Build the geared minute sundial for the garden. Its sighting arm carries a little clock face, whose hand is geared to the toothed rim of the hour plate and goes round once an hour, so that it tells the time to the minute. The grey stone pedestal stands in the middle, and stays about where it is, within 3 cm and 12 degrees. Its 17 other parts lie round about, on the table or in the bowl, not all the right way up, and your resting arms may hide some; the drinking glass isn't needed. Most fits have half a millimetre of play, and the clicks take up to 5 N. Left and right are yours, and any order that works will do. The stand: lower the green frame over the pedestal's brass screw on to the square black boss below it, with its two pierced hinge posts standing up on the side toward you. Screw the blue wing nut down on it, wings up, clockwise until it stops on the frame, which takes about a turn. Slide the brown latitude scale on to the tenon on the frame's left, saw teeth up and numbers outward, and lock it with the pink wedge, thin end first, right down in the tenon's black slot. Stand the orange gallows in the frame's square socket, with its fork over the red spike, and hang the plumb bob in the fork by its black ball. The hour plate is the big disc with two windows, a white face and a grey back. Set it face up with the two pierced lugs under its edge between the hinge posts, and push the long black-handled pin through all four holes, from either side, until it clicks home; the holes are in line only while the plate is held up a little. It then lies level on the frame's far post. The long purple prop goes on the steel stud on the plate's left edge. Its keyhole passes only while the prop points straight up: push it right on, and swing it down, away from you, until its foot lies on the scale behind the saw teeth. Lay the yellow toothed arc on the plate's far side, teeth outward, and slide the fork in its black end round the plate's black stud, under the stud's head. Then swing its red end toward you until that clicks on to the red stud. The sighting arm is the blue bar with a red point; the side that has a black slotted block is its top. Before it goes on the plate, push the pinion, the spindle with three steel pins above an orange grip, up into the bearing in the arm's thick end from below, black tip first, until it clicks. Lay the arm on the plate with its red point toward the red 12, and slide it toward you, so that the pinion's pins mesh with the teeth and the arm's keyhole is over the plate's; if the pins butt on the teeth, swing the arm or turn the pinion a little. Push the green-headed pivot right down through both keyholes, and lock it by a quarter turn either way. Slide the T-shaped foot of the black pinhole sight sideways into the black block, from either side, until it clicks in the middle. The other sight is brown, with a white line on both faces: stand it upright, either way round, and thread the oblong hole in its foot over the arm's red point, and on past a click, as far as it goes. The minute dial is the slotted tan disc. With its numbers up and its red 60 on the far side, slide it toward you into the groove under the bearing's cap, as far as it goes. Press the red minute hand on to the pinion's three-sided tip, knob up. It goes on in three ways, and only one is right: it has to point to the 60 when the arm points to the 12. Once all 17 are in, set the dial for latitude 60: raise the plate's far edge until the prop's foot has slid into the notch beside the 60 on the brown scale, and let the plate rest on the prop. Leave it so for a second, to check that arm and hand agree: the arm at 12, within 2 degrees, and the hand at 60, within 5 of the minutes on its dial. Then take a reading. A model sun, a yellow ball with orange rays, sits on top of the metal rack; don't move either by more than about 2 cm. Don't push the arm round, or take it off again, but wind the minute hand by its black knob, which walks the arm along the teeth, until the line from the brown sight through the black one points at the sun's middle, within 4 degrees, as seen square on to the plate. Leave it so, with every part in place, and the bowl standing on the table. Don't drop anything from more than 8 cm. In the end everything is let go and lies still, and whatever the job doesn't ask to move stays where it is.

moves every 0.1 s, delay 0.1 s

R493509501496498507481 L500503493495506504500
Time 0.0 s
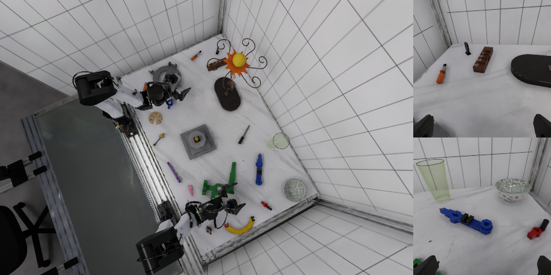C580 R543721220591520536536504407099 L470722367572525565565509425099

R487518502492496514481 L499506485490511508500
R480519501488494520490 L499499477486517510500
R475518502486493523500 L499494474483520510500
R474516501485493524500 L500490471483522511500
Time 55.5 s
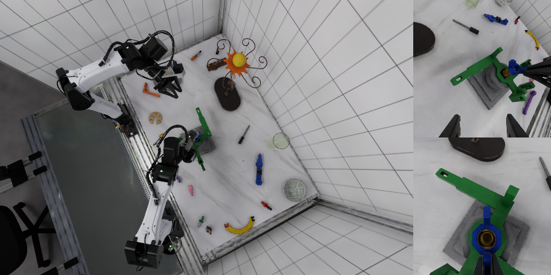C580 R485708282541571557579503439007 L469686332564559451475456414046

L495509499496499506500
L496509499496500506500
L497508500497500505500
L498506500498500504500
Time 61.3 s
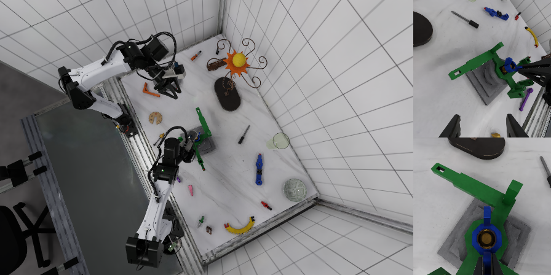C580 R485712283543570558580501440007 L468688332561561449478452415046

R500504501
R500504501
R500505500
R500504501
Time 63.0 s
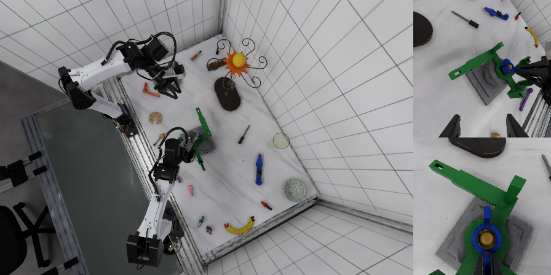C580 R485714283543569558580501440014 L468688332561561449478452415046

R500501500500500500507
hold
R500502499
R500502498
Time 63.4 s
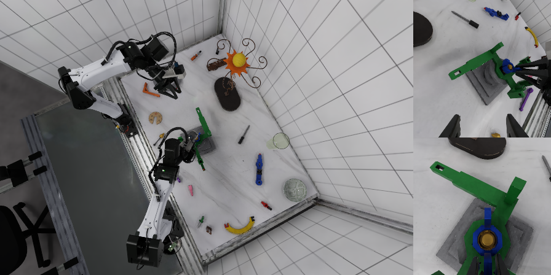C580 R486714283543569559580501440017 L468688332561561449478452415046

R500501499
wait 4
R495490490499502503500
R490480480498504505500
R493479479496509511500
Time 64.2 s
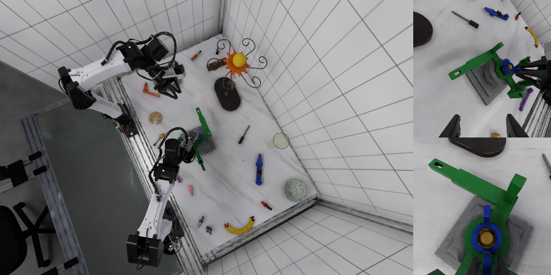C580 R485714281542571557580501440017 L468688332561561449478452415046

R497479482495513517500
R502484488494517521483
R502492489492519524483
R501500488490519525500
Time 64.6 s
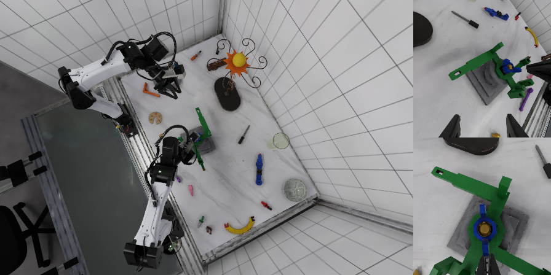C580 R485705280538577551571511430000 L468688332561561449478452415046

R499501487490519525500
R498500486491518524500
R497499487491518524500
R497501488491518524500
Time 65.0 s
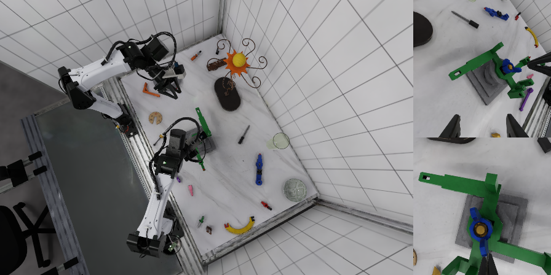C580 R487704280529587540555519418000 L468688332561561449478452415046

R497502489491518524500
R497503489492518524500
R497503489492518523500
R498505493493517521500
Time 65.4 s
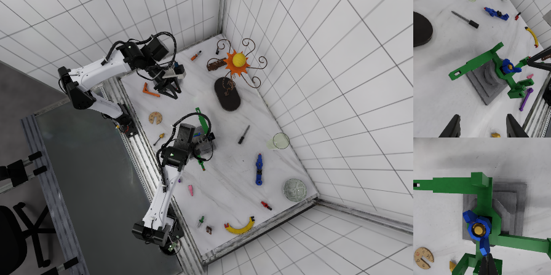C580 R488704280517593531536523410000 L468688332561561449478452415046

R500507498494516519500
R498513496494511514500
R497515494495507509500
R495514491496504506500
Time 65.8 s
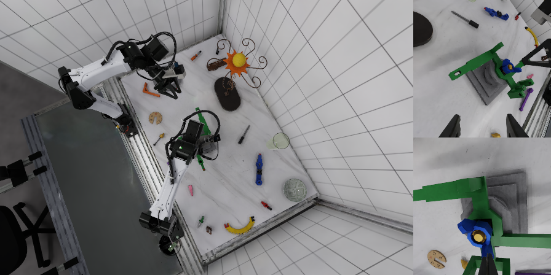C580 R490707282509596526523524406000 L468688332561561449478452415046

R496514492497503504500
R497513494497502503500
R499509496499502502500
R499508497
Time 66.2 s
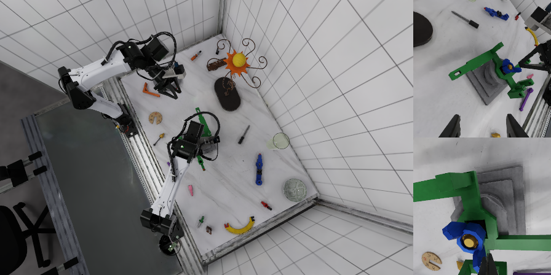C580 R489711281508597524522521405000 L468688332561561449478452415046

R499510496499502502500
R500507496
R500503496
R500500496
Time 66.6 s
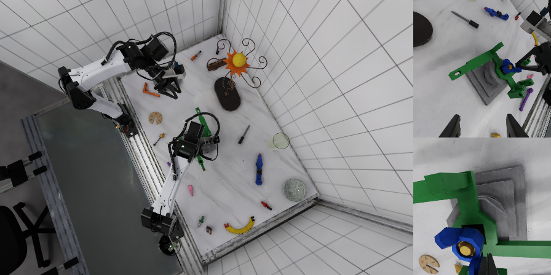C580 R489714281508597524522521405000 L468688332561561449478452415046

R499500495
R499499495499502502500
R499500494498502502500
R499500494498502502500
R499500494498502502500
R499500494498502502500
R499500494498502502500
R499499494498502502500
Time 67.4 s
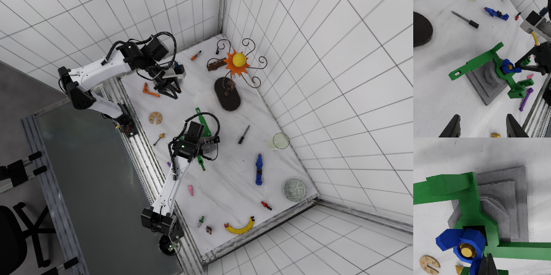C580 R489714281508597524522521405000 L468688332561561449478452415046

R499499495
R499499497
R499498498
R499498499
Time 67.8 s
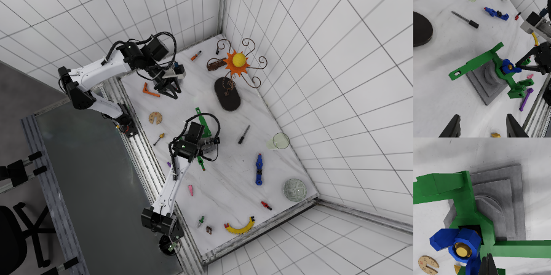C580 R489714280508597522521520404000 L468688332561561449478452415046

R499498499
R499498499
R499498499
R499498499
R499498499
R499498499
hold
R500498500
R500498501
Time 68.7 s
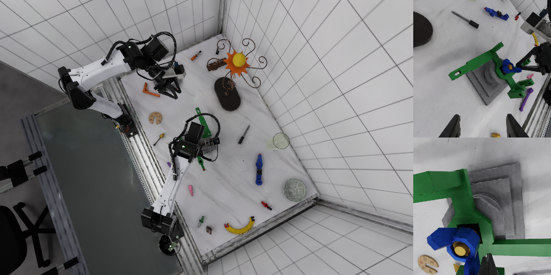C580 R489715279507597521520520404000 L468688332561561449478452415046

R500498501
R500498501
R498497502502499500500
R495496503
R493495504
R491494504502498499500
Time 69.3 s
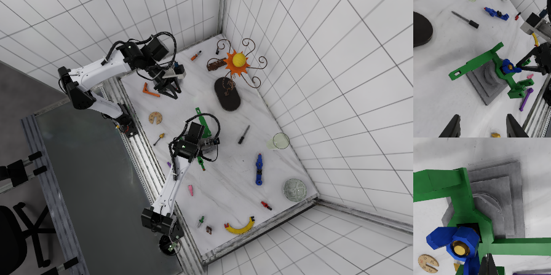C580 R488715279506597522520520404000 L468688332561561449478452415046

R489493505503498499500
R488493505503498499500
R489493505503499499500
R490493505503500498500
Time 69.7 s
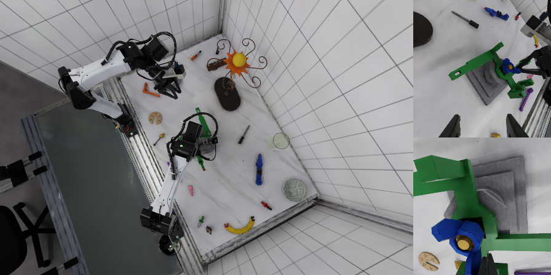C580 R486715280506597522521520404000 L468688332561561449478452415046

R491493507503500498500
R493493508502500498500
R495493510502500497500
R497494510502500497500
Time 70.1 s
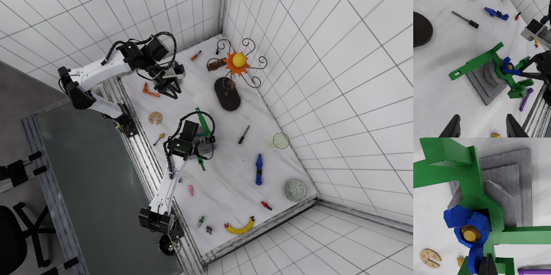C580 R483713282505597523521522405000 L468688332561561449478452415046

R496498508
R495502507498500498500
R496503506
R497503508
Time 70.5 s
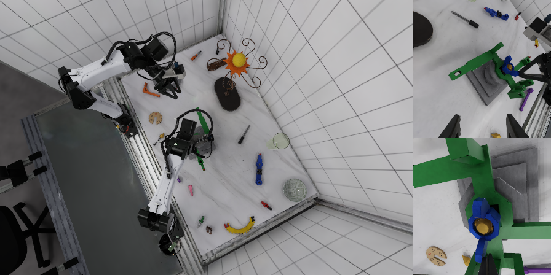C580 R482712284506597524521523405000 L468688332561561449478452415046

R498504507
R499503508
R499503509
R500503510
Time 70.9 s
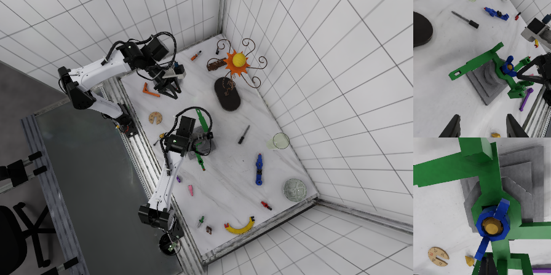C580 R481712286506597524521522405000 L468688332561561449478452415046

R500503510
R502504509
R503504508
R503504508
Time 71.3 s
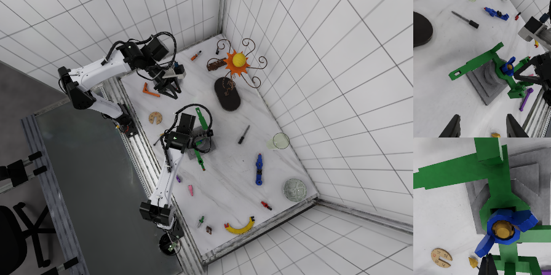C580 R481712289506597524521522405000 L468688332561561449478452415046

R505504507499499498500
R507504505499498497500
R509504504498498497500
R510503505498498497500
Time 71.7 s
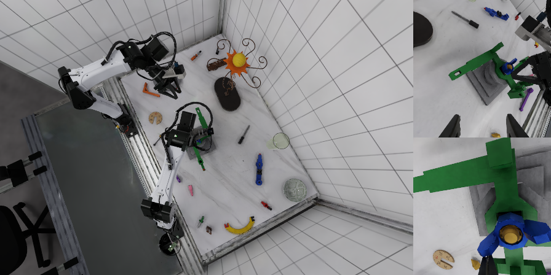C580 R482712291506597524521522405000 L468688332561561449478452415046

R510504504498498497500
R510505503498498498500
R509505503498498498500
R508504505
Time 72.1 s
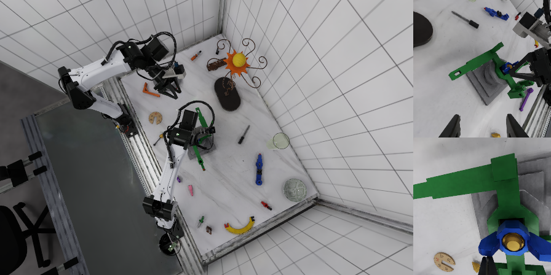C580 R484712292506597524521522405000 L468688332561561449478452415046

R508504505499497499500
R509505504499497500500
R508505503
R508505502
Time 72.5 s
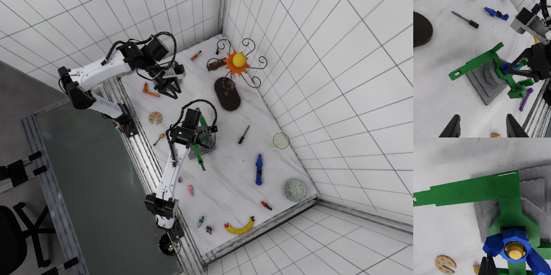C580 R487712293506597524520522405000 L468688332561561449478452415046

R507505502499497499500
R507505502499497499500
R508505501499497499500
R509505501
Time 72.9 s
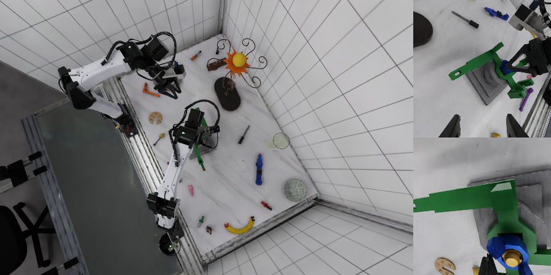C580 R489713293506597524521522405000 L468688332561561449478452415046

R509505500
R508504499
R507503498500497499500
R506503497501497499500
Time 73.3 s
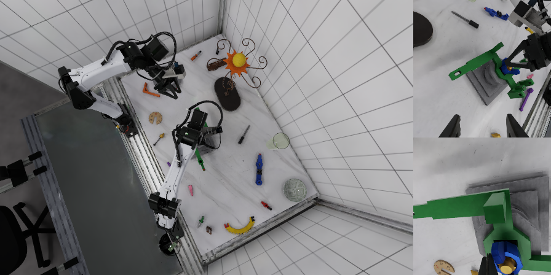C580 R492713292507597524521522405000 L468688332561561449478452415046

R506503495501497499500
R505502494501497499500
R505496496502497499500
R504492496503497498500
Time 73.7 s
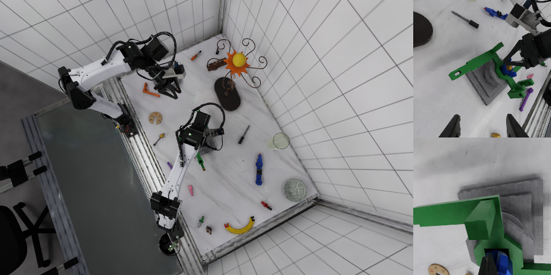C580 R494716290506598521520520404000 L468688332561561449478452415046

R502492494503497498500
R501492493503497498500
R501492493504497498500
R500492493504497498500
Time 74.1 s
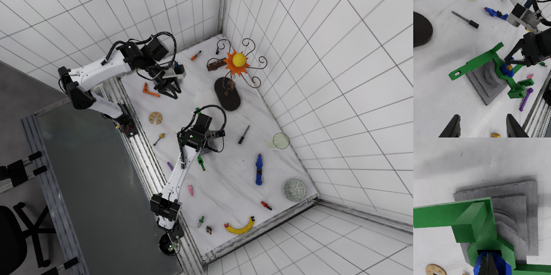C580 R495716288505598521521520404000 L468688332561561449478452415046

R500493493504498498500
R500492494503498498500
R499492494503498498500
R499493494503498498500
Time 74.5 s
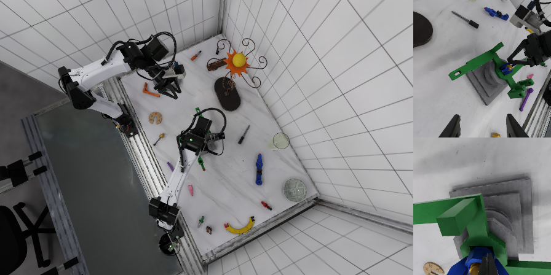C580 R494716285505597522520520404000 L468688332561561449478452415046

R496494493503498498500
R495493495503498498500
R494493497504498498500
R495493499504498498500
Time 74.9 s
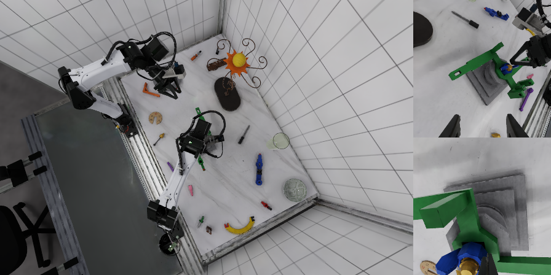C580 R493716282505598521520520404000 L468688332561561449478452415046

R494493499503498498500
R492493500503498499500
R490493500503499499500
R489494499503499499500
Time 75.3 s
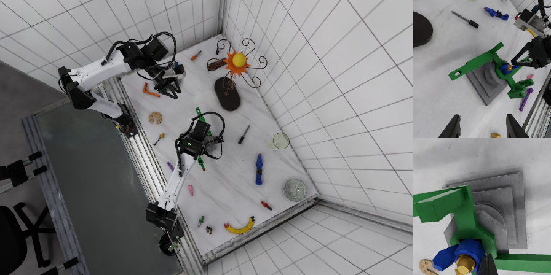C580 R492716281505598521521520404000 L468688332561561449478452415046

R489494498503499498500
R490494497503500497500
R493494499503500497500
R493493501503500496500
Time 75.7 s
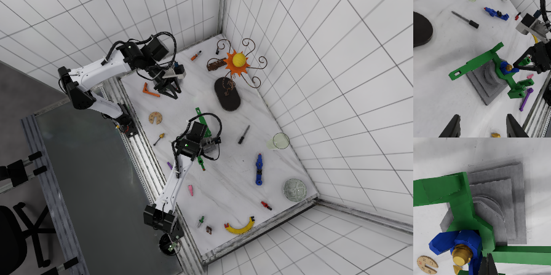C580 R489716280504598521521520404000 L468688332561561449478452415046

R493494502503500496500
R492495501503500497500
R492494502503500497500
R493494503503500497500
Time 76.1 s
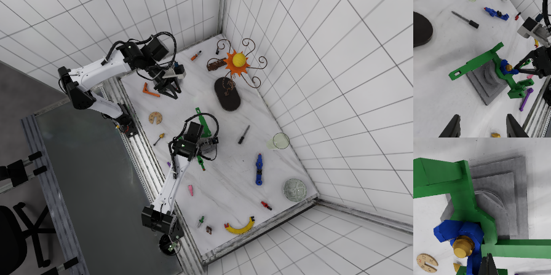C580 R486717280505598522521520404000 L468688332561561449478452415046

R493494503503500497500
R493494505503500497500
R495494507503500497500
R496494509503500497500
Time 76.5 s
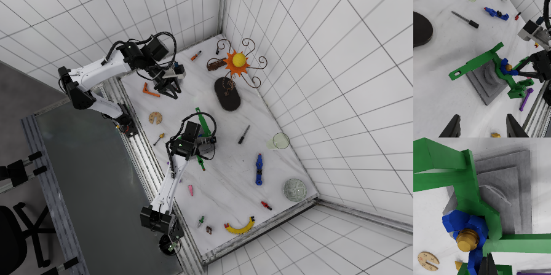C580 R484717281505597522521520404000 L468688332561561449478452415046

R497494510503500497500
R497494511503500497500
R496496512502499497500
R496498511501499497500
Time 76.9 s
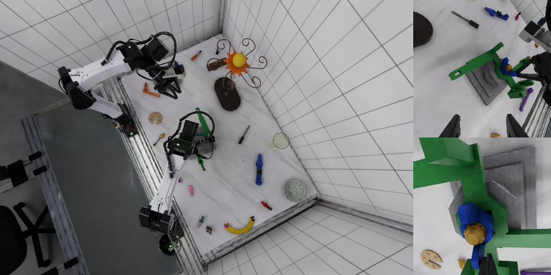C580 R483715283505597524521522405000 L468688332561561449478452415046

R496500511502499498500
R496500512503499498500
R495499514504498499500
R494499516505498499500
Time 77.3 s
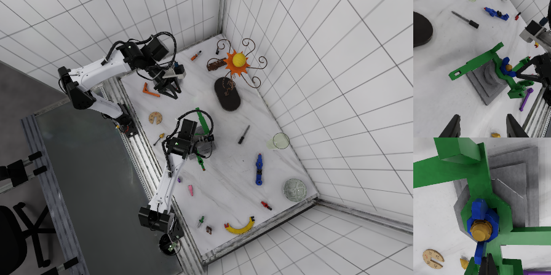C580 R482715283506597523521522405000 L468688332561561449478452415046

R493498518506497500500
R492497521507497500500
R491496523509497501500
R491495525510496501500
R491494526510496501500
R489493528511496501500
R488492531512495502500
R487491533513495502500
R486490535515495503500
R485490536515494503500
R484489538516494503500
R483487541517494503500
R482486543518493504500
R500500500500500500500
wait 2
R498500502
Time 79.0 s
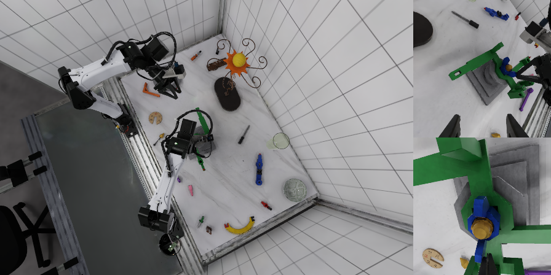C580 R482715283506597523521522405000 L468688332561561449478452415046

R498500502
R501485500502498500500 L506505512503496501515
R503470497502496499500 L513510524506493502514
R502468498502495499500 L513511526506493502507
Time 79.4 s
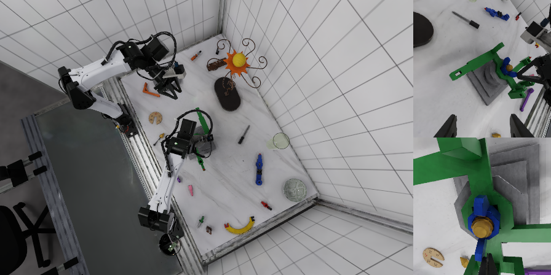C580 R481712284505597524521522405000 L469689333561562451479453414060

R506475493505491496500 L516514532508491502500
R509486487506487495500 L517515536509490502500
R510488485508485493500 L518515538510490503500
R512483488512483492500 L519517542510489504500
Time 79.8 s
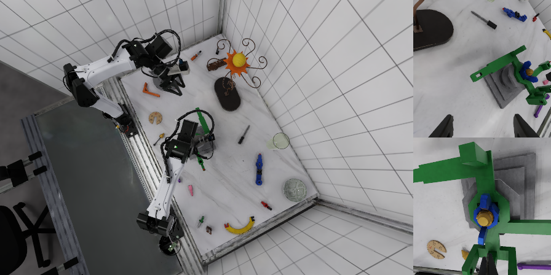C580 R484707280505596527529525407000 L473695342562567460488457410060

R512482492514482491500 L519518543510489504500
R512484492514482490500 L519518544511489504500
R513486492514481490500 L519519545511488504500
R512487491514480489500 L519519545511488504500
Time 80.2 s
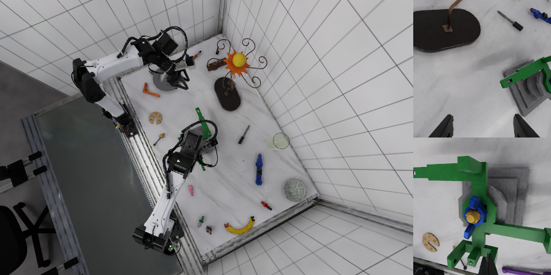C580 R488704275506592538542532415000 L479702354562573471499464407060

R512487492514480489500 L519518545510488504500
R512486491515480489500 L519518546510488504500
R511486492515479489500 L519519546511488504500
R511487492515480489500 L518519545511488504500
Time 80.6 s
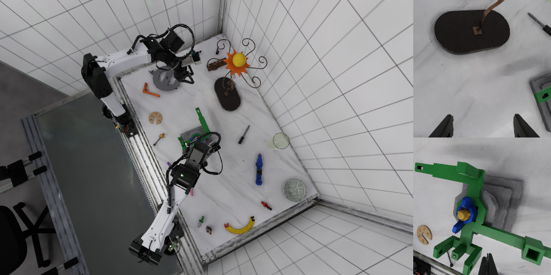C580 R492703269506588548556536426000 L484709365560578483510472405060

R510487492515479489500 L518519545510488504500
R509487491515478489500 L519519546510488504500
R508487491515479489500 L518519545510488504500
R507487491515479489500 L517520545510488505500
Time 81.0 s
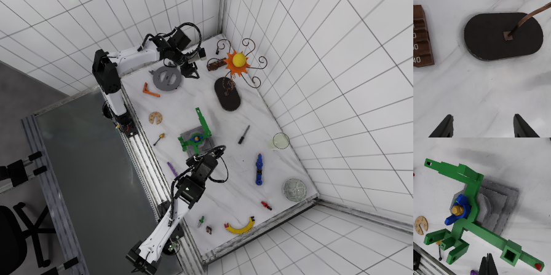C580 R497701263504582557568539439000 L489716377557582495521480404060

R506488491515478488500 L517521545510488505500
R506488491515479488500 L517520544510488505500
R506488490515478488500 L517521543510488505500
R506488489516478488500 L518522542509488505500
